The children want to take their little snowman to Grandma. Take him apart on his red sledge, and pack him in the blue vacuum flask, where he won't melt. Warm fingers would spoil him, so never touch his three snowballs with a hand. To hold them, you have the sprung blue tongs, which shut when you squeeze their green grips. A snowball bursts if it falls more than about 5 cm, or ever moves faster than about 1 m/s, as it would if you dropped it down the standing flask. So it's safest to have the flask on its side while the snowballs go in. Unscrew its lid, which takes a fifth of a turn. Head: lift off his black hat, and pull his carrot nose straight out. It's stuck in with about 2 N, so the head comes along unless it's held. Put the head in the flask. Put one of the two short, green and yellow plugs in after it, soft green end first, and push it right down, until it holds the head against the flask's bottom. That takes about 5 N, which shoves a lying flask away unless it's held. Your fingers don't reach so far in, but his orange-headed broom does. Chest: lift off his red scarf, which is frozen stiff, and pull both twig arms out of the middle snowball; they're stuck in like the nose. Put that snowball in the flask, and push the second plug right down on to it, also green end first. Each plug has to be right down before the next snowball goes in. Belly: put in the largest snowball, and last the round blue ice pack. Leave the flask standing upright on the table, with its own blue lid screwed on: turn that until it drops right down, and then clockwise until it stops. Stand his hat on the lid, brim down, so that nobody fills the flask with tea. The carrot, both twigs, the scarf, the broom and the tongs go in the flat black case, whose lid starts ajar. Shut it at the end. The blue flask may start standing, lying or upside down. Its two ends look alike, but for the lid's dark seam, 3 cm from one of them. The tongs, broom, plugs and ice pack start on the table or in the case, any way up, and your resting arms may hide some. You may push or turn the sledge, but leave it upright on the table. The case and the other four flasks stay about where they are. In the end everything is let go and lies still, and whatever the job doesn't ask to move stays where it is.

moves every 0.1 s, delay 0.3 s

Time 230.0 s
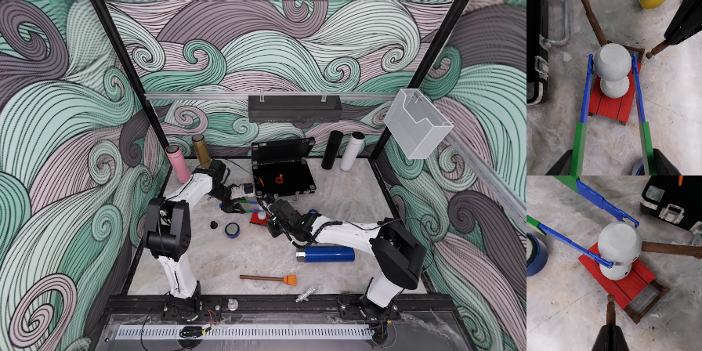C550 R509697355466579551585502553006 L480692369561580501503500400056

R500483494504502505494 L499500497
R499485498503501504494 L499500498
R498488500502500503494 L500501498
R498493500501499502494
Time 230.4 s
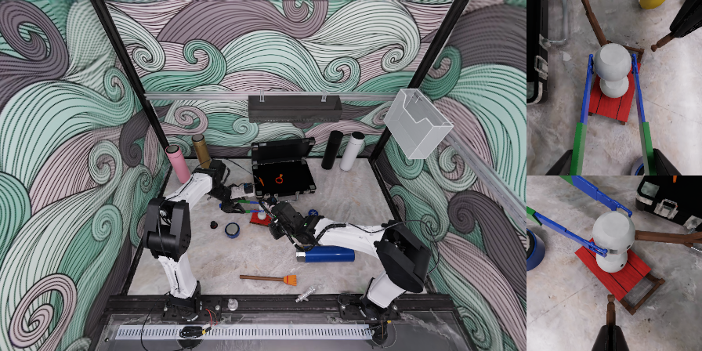C550 R511696353467578553585501552006 L480692369560580501503499400056

R499495500500498501494
R499495500
R498495499
R499495500
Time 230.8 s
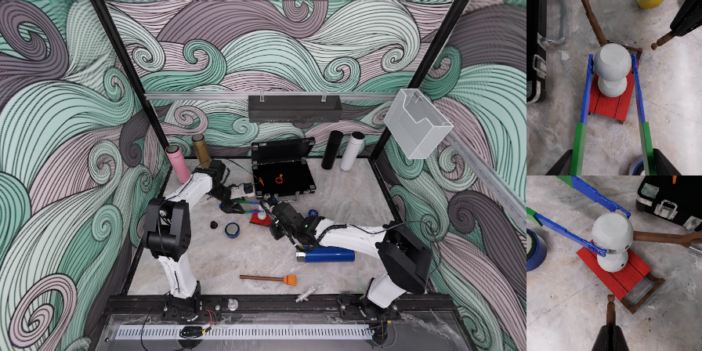C550 R510695353466578553585502552006 L480692368560580500503498400056

R499495500
R499494500
R499494500
R499495500
